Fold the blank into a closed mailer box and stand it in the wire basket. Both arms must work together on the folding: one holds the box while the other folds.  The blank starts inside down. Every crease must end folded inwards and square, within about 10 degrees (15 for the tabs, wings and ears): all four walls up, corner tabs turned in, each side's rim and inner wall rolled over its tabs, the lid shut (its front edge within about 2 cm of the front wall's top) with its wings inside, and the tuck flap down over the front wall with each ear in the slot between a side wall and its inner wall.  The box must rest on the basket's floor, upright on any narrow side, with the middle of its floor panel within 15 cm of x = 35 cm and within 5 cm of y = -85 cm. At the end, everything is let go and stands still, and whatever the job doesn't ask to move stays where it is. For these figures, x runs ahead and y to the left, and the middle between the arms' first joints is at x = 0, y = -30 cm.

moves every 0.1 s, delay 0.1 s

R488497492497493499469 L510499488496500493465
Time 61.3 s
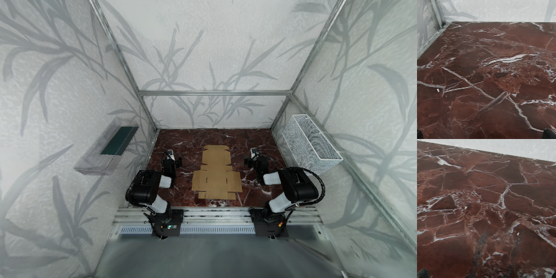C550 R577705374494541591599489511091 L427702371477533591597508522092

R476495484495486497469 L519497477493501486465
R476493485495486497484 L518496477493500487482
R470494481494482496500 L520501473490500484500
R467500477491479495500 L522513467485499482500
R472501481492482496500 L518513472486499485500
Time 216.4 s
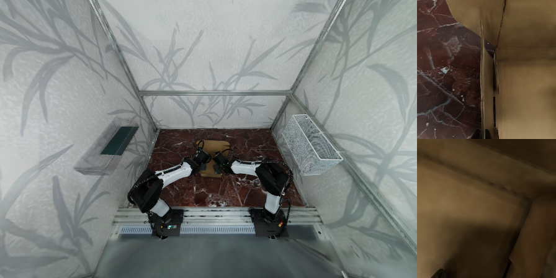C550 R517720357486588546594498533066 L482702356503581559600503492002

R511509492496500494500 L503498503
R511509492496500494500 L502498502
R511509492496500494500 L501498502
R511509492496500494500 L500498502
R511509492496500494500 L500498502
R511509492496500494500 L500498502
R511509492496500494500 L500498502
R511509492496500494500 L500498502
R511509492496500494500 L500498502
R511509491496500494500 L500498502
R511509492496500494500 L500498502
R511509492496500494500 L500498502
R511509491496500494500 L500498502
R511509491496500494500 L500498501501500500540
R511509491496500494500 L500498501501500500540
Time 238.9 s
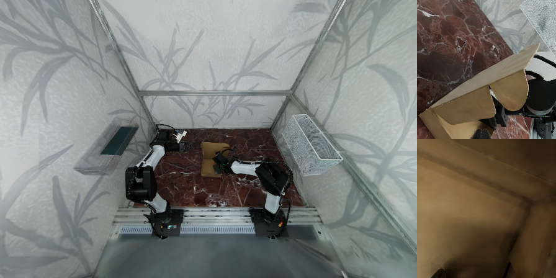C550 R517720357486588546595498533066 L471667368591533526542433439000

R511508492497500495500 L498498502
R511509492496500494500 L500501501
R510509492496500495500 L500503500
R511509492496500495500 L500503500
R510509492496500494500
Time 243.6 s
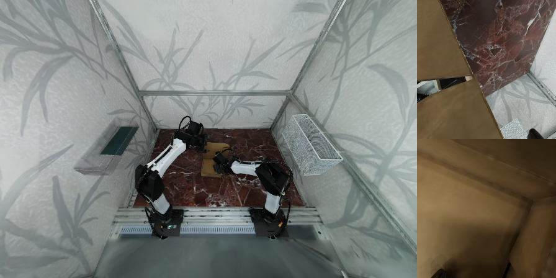C550 R517720357486588546595498533066 L498665370556576534510453587070

R511509491496500494500 L501510502501497502500
R511509492496500495500 L499508502501496502500
R510508492496500495500 L499507502501496502500
R510508492496500495500 L499506502500496503500
R510509492496500495500 L499505501501497503500
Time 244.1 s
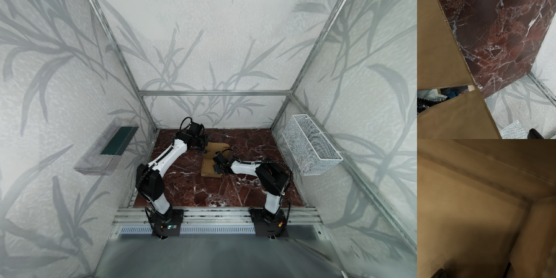C550 R517720357486588546595498533066 L499667370555576535510452587070

R510509491496500495500 L499504501500497502500
R510509492496500495500 L499504501
R510509491497500494500
R511509491496500494500
R511509492496500495500
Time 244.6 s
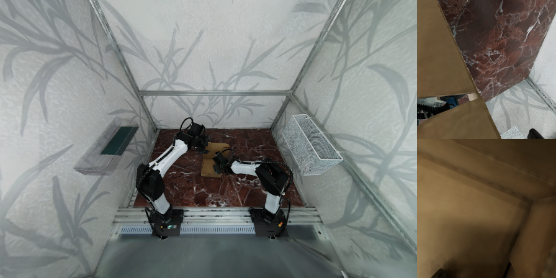C550 R517720357486588546595498533066 L499668371553577537508452587070

R512509492496501495500
R510509491496500494500
R511509491496500494500 L500500499500501500495
R511509492496500495500 L500500499500501500495
R511509492496500495500 L500500499500501500490
R510509491496500494500 L500500499500501500490
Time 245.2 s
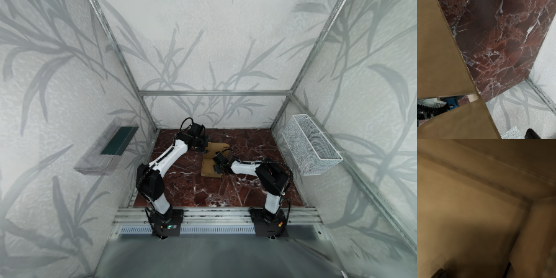C550 R517720357486588546595498533066 L499668371553577537508452588060

R510509491496500494500 L500500499500500500490
R510508492497500495500 L500499500500500500490
R511508492497500495500 L500499500500500500490
R511509492496500494500 L500499500500500500490
R511509492496500495500 L500499500500500500490
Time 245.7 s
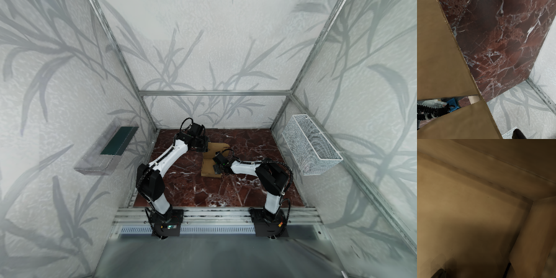C550 R517720357486588546595498533066 L498668371553577537508453588043

R511508492496500495500 L500499500500500500490
R510508492497500495500 L500499500500500500490
R510508492497500495500 L500499500500500500490
R511509492496500494500 L500499500500500500490
R511509492496500494500 L500499500500500500490
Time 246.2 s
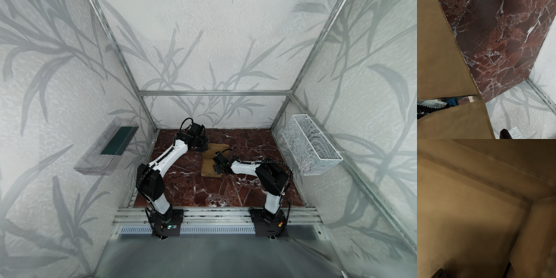C550 R517720357486588546595498533066 L498668371553577537508453588025

R510509491496500495500 L500499500500500500490
R510509491496500495500 L500499500500500500490
R510508492496500495500 L500499500500500500492
R511508492497500495500 L500499500500500500494
R511509491496500495500 L500499500500500500495
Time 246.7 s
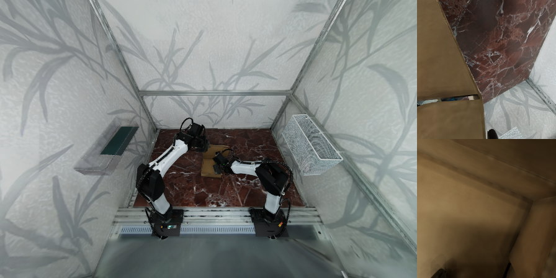C550 R517720357486588546595498533066 L499668371553577537508453588007

R511509492496500494500 L500499500500500500495
R510508492496500495500
R510509491496500495500
R510509491496500495500
R510508492496500495500
R510509491496500494500 L500500499500501500505
R511509491496500494500
R511509492496500495500
R511508492497500495500
R510509492496500495500
R511509491496500494500
R510508492497500495500
R510509492496500495500
R509498492496500494500
R507488492496500494500
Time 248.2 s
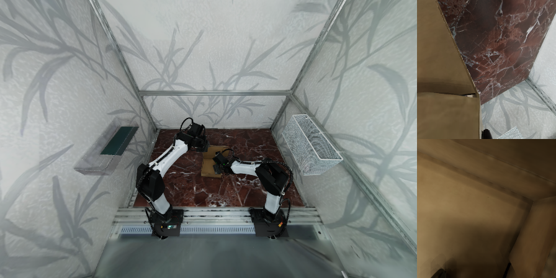C550 R517720357487588546595497533066 L499668371553577537508452587002

R507474491497500495500
R506462492498501496500
R503449494
R497436498504500502500
R497435504509500511500
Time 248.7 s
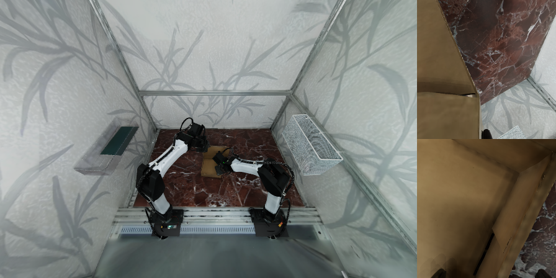C550 R522716351497593536594490534066 L499668370553577536510452587002

R502440507512499518500
R509452508514499524500
R512460510515497528500
R508461514517496531500
R501456517519494534500
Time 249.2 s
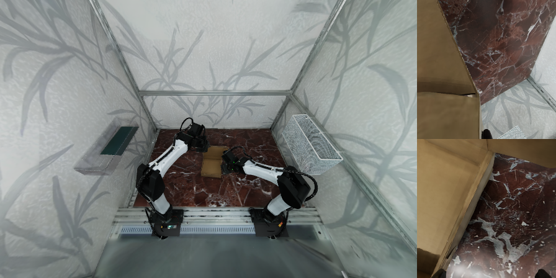C550 R533707348482589542595504532066 L499668370553577536510452587002

R496452520521493535500
R496449520523493536500
R490452519520494528500
R489451517520493526500
R490450518520493525500
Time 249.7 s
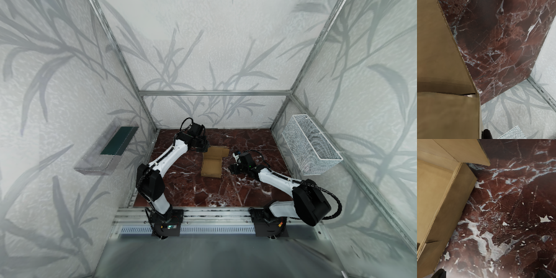C550 R539704350459577550590526534066 L499668370553577536510452587002

R495453515520494525500
R494455514518495520500
R490455514519494518500
R491454514519494517500
R495456513518495516500
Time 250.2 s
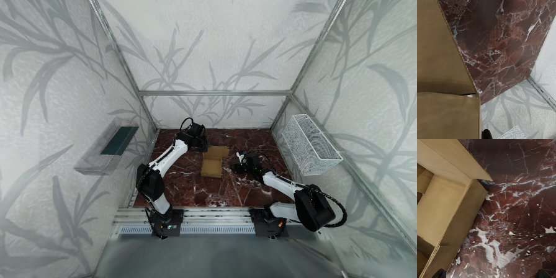C550 R541702351447566553584539537066 L499668370553577536510452587002

R497456512518496516500
R496455512518495516500
R496456511518495515500
R494458511517496512500
R492459510516496510500
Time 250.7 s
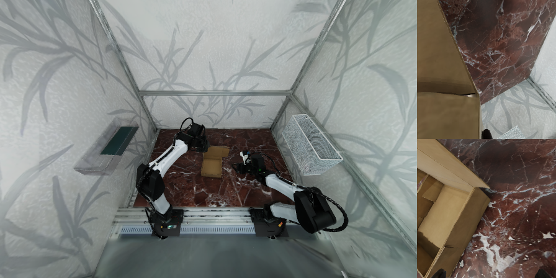C550 R543700351440558555580546539066 L499668370553577536509452587002

R491460510515497508500
R493462510515497507500
R494463510514498507500
R494464510514498506500
R495468509513499505500
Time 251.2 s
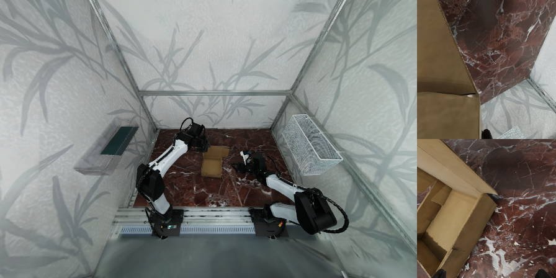C550 R542696352437552557577546544066 L499668370553577536509452587002

R496477508509499504500
R497487506505500503500
R499494504
R500497503
R500499502
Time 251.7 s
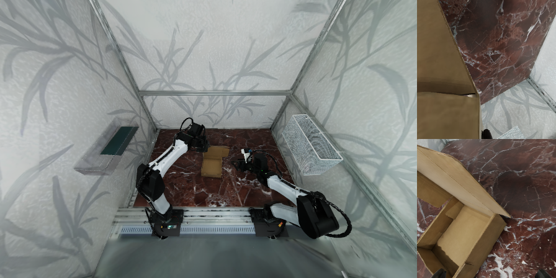C550 R541690354434545561575545548066 L499668370553577536509452587002

hold
hold
R499499509497496504495
R497498518495492509495
R496496525493488513494
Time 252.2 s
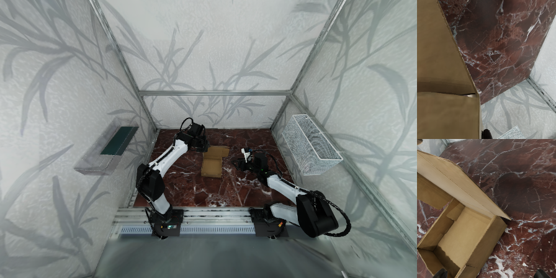C550 R542690357432544559573549548061 L499668370553577536509452587002

R492495523493485515494
R489492519494483517494
R488491517494482518494
R488492523495486513494
R488493529497490508494
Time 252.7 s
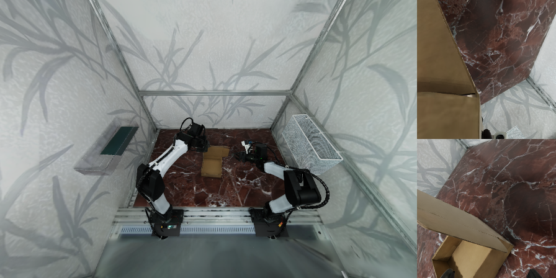C550 R540688371417534544554566552050 L499668371553577537509452587002

R489494526499494504494
R483499512498496502494
R477506499496497501494
R471508493496498501494
R467509494497499500494
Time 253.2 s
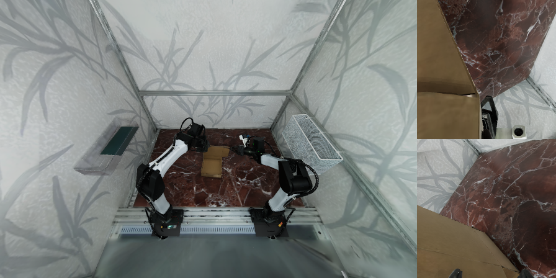C550 R535685376414530540549567555040 L499668371553577537509452587002

R479509494497501499494
R490511492497502499494
R499513485497502499494
R502514477497502498494
R496510470498501498494
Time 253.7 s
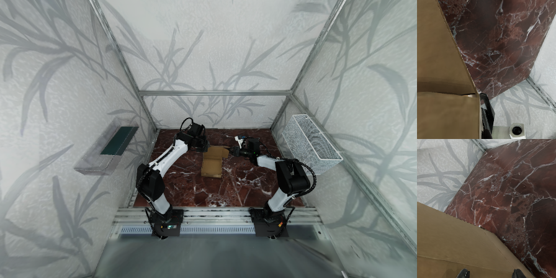C550 R530688373414531539549569553029 L499668371553577537509452587002

R491503468500500499494
R490500476501500499494
R488502482501501499494
R487503487500502499494
R485504487500501499494
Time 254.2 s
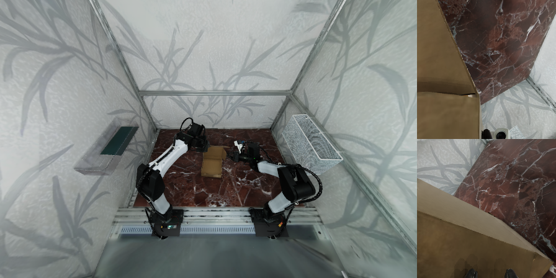C550 R526688364413531539549568554016 L499668371553577537509452587002

R489504489500501499494
R492503494500502499495
R493503495500502499495
R491503495500501499495
R490503495500501499495
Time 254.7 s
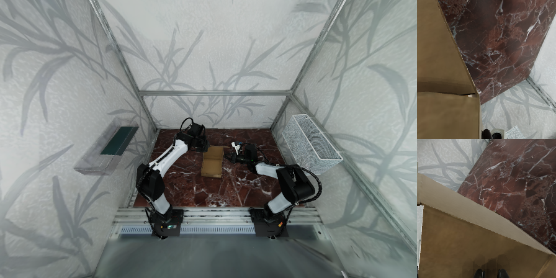C550 R522688363413531539549568554004 L499668371553577537509452587002

R490504496
R490505497
R493505498
R496506498
R498506499
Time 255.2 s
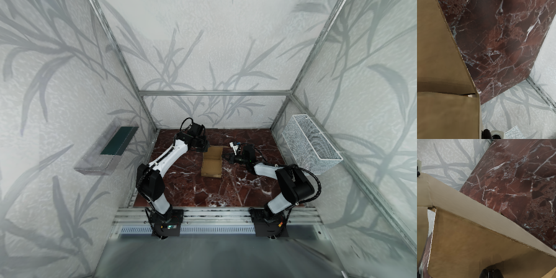C550 R520687362413531539549568555000 L499668371553577537509452587002

R498506498
R498507498
R498507498
R498506498
R499506498
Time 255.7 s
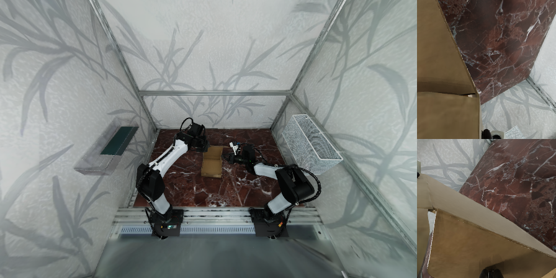C550 R519687362414531540549568555000 L499668371553577537509452587002

R500506498
R501505498
R501504498
R500503499
hold
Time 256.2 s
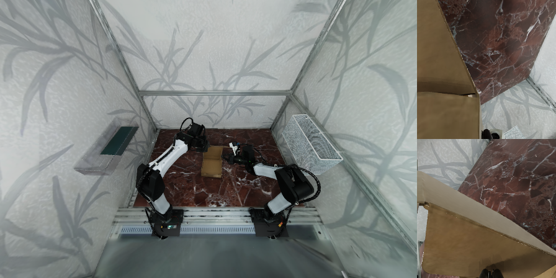C550 R519688362414532540550568554000 L499668371553577537509452587002

hold
hold
R512500498
R524500496
R530485497
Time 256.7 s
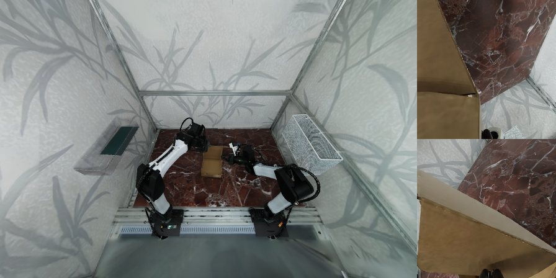C550 R521691361414533540551568552000 L499668371553577537509452587002

R532465500
R528448500503497501500
R526443500503496501500
R526446499501496501500
R527452495498496500500
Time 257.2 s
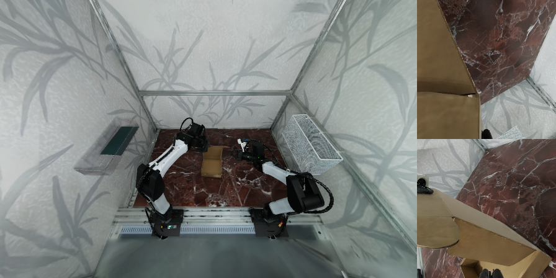C550 R534675365416531544552567553000 L499668371553577537509452587002

R516462505497496500500
R506467516498495500500
R499477516498495500500
R491490510497496500500
R483497501497497501500
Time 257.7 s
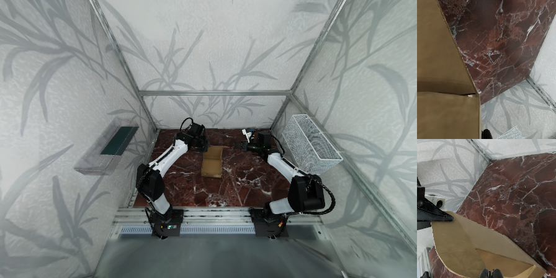C550 R537664371415532542551567554000 L499668371553577537509452587002

R477497498
R471495500
R480495500
R490496499
R500499494501503501500
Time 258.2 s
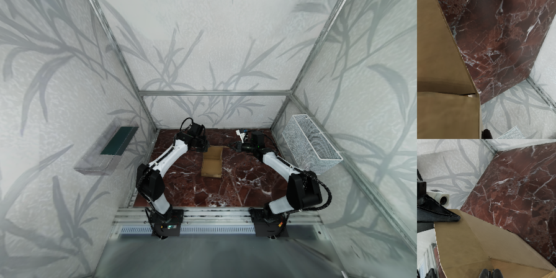C550 R527665370413532538549568554000 L499668371553577537509452587002

R503502488
R501502481
R497496479503501501500
R491493481504500501500
R487493484504500501500
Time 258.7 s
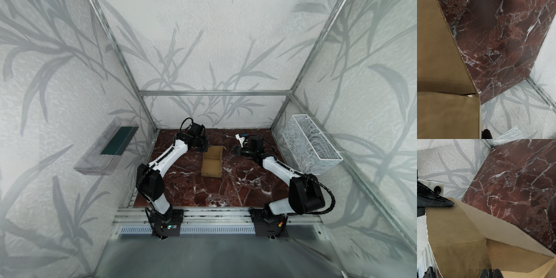C550 R527671363414534538551569552000 L499668371553577537509452587002

R484493490503501501500
R483492494503502502500
R488490498503502502500
R494489501503502502500
R508489502503502502500
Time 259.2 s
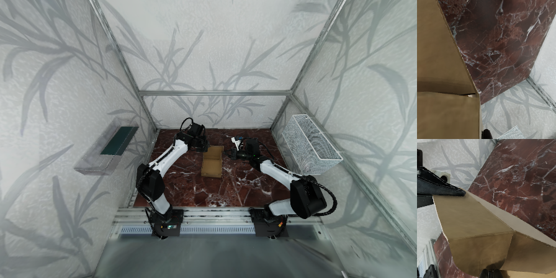C550 R520672360414534538550568553000 L499668371553577537509452587002

R518490501502502501500
R525492498
R526491494
R522493490503498501500
R517494488502497501500
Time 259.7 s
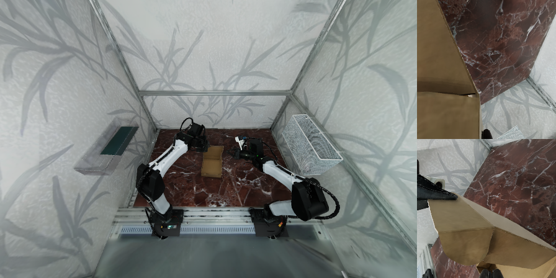C550 R528672360415534542552568551000 L499668371553577537509452587002

R514495489502496501500
R512495490501497501500
R510494491502497501500
R510494491501497501500
R511494491502497501500
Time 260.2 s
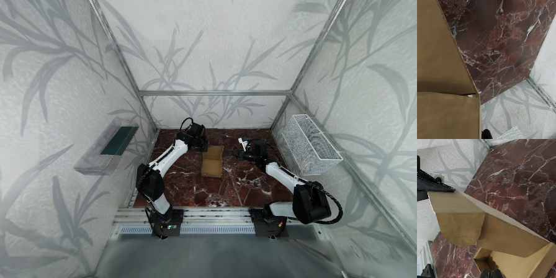C550 R532672359415533541552568552000 L499668371553577537509452587002

R510494492502498501500
R506494492502498501500
R503493493501497501500
R502492494
R503492494
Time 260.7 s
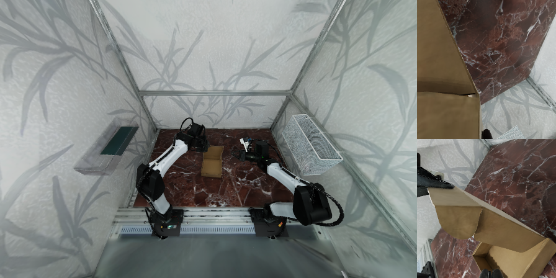C550 R533673358415533540551568552000 L499668371553577537509452587002

R503491495
R502491497
R500493498
R500496500
R500497501
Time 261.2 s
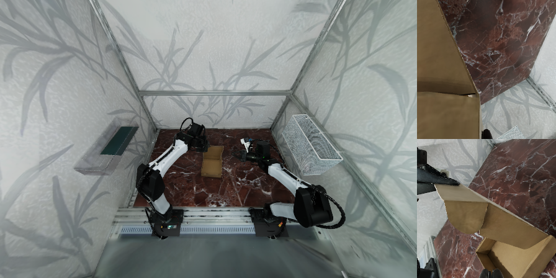C550 R534672356414533539550569553000 L499668371553577537509452587002

R500496502
R500496502
R500497502
hold
hold
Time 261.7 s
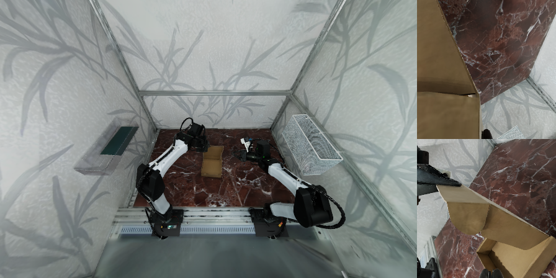C550 R534671357414532539550568554000 L499668371553577537509452587002

hold
R498500498504507496536
R496501495508513492536
R496503492510519489521
R496508493510522488500
R500513499509526487500
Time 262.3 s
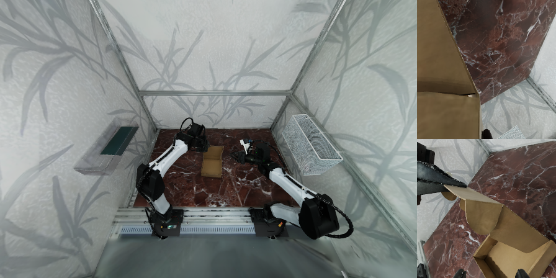C550 R531668352420533550559557556036 L499668371553577536509452587002

R503514503509529487500
R506513503509530487500
R508511504510531487500
R510509504511532487500
R512508504512532487500
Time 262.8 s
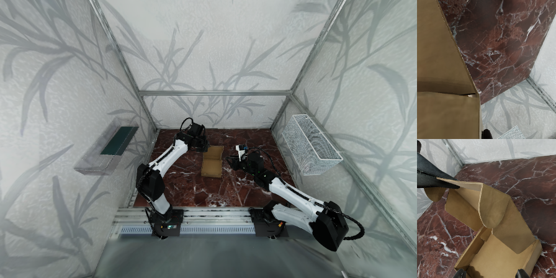C550 R526670348440537571579539547036 L499668370553577536509452587002

R511508506513533487500
R510508509513533487500
R506509512513533487500
R503505514514533488500
R506495513513526494500
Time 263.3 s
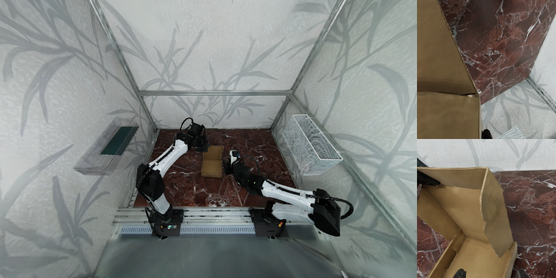C550 R523676348470535589595515526036 L499668370553577536509452587002

R505489512513524496500
R505489509513522496500
R498493507511520495500
R500498503508515495500
R503498503508514496500
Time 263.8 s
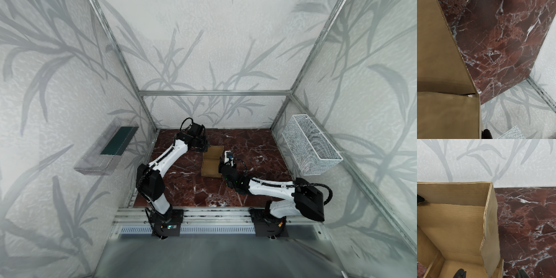C550 R520674352490526596599507508036 L499668370553577536509452587002

R503498502508514495500
R499500502508514494500
R497501501508514494500
R499500500507512495500
R502500499505510497500
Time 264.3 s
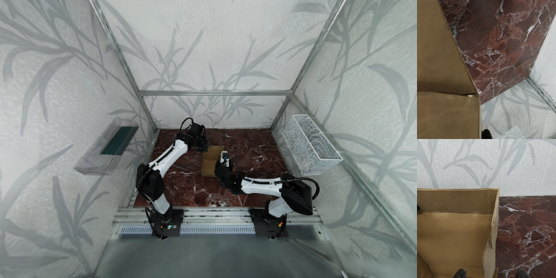C550 R518673353503518598600500497036 L499668370553577536509452587002

R505500498503507498500
R505501497502506499500
R504503497502504498500
R503503497502504498500
R502504497501503499500
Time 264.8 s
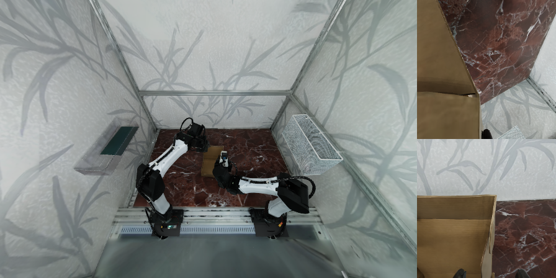C550 R519672353508515599600500492036 L499668370553577536509452587002

R502505498
R502503499
R501503500
R500503500
R500503500
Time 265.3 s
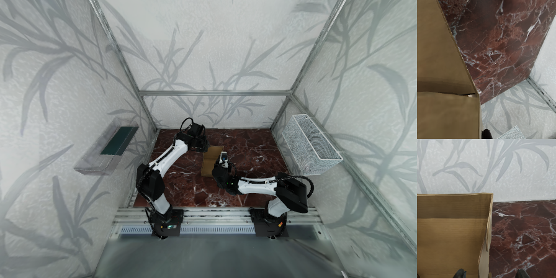C550 R519673353509515598600499491036 L499668370553577536509452587002

hold
hold
hold
R502502509
R503502518
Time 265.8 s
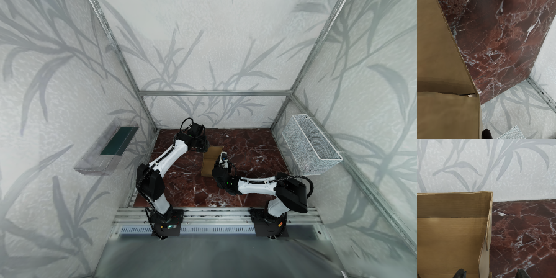C550 R519673353509515598600500490036 L499668370553577536509452587002

R502502516
R502501519
R499498518
R499498519
R499497516
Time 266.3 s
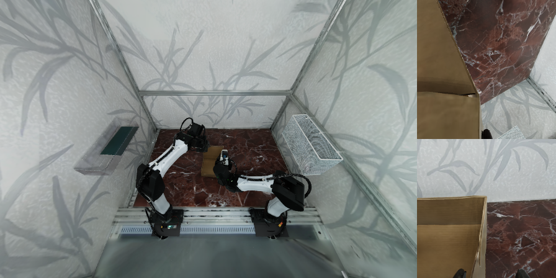C550 R522675359511516598599499489036 L499668370553577536509452587002

R499495510501497500500
R502494507
R505495505
R508497503
R510497502
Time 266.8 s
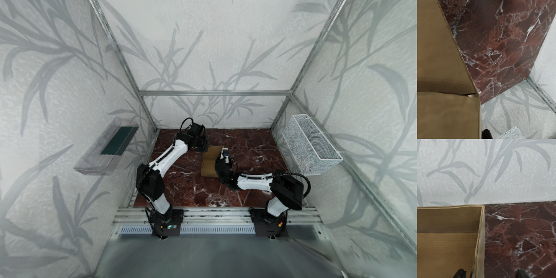C550 R522674361509515598600500491036 L499668371553577537509452587002

R512497502
R511497503
R509497503
R507497503
R507497503
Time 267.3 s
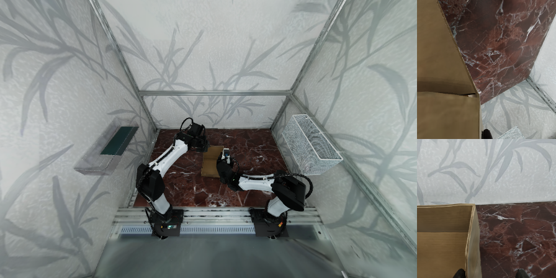C550 R523674360508515599600500492036 L499668371553577537509452587002

R507497503
R507497503
R507497503
R504498502
hold
R498499499
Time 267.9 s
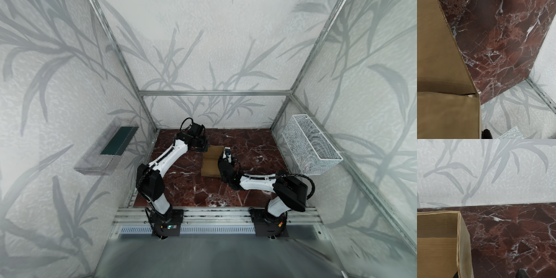C550 R525674362509515598600498491036 L499668371553577537508452587002

R498499499
hold
R498499499
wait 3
R493500494
R487499490
R481505483
R477508480
R482522489501503502500
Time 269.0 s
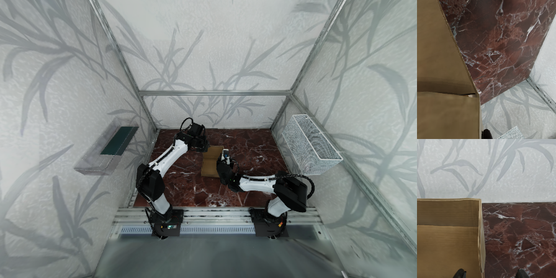C550 R520674357506515599600498495036 L499668371553577537509452587002

R489536499500504501500
R495544505500505501500
R498534505501504502500
R502523512502504504500
R505514519503503505500
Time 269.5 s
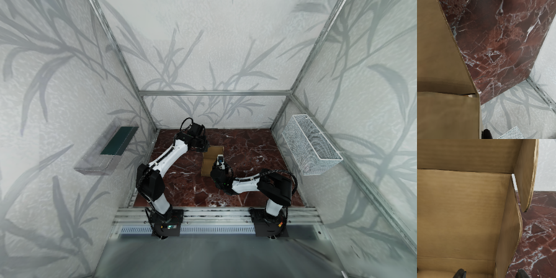C550 R516688357507517598600495494036 L499668371553577537509452587002

R506511523503503504500
R503511519502501502500
R504508510
R505505504
R506505502
